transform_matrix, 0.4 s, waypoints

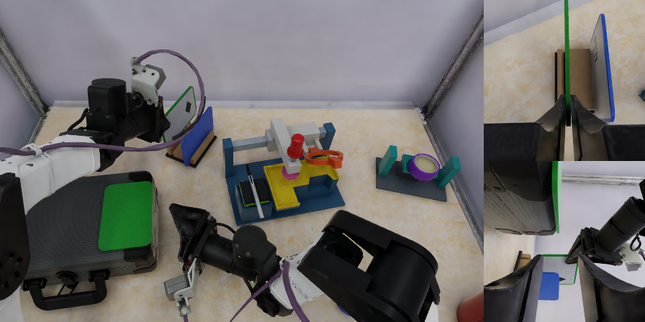R 331 123 111, 38 92 -3, -1 3 100, 34. L 565 168 140, 81 -41 -42, -45 -89 2, 4. Camera 8 5 719, 61 -2 -79, -1 -100 2
right matrix: -0.924 -0.007 0.382 0.331 0.381 0.031 0.924 0.123 -0.018 0.999 -0.026 0.111; gripper: 0.034
left matrix: 0.389 -0.447 0.805 0.565 -0.170 -0.894 -0.414 0.168 0.905 0.024 -0.424 0.140; gripper: 0.004

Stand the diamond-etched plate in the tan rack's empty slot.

right matrix: -0.922 0.002 0.387 0.330 0.386 0.040 0.922 0.120 -0.014 0.999 -0.038 0.108; gripper: 0.035
left matrix: 0.390 -0.433 0.812 0.563 -0.187 -0.901 -0.391 0.171 0.902 0.001 -0.432 0.131; gripper: 0.000
